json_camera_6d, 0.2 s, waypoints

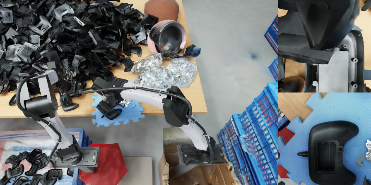R -162 73 899, -30 34 89, 63 -63 45, 84. L -378 -10 1010, 20 24 95, 98 0 -20, 84. Camera 886, 1 -55 -84
{"right": {"position": [-0.162, 0.073, 0.899], "rotation": [-0.718, -0.696, 0.024, 0.628, -0.632, 0.455], "gripper": 0.084}, "left": {"position": [-0.378, -0.010, 1.010], "rotation": [0.051, -0.970, 0.238, 0.979, 0.002, -0.204], "gripper": 0.084}}

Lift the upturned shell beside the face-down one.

{"right": {"position": [-0.161, 0.076, 0.903], "rotation": [-0.722, -0.690, 0.039, 0.628, -0.631, 0.455], "gripper": 0.084}, "left": {"position": [-0.370, -0.008, 1.014], "rotation": [0.069, -0.966, 0.249, 0.972, 0.009, -0.233], "gripper": 0.084}}
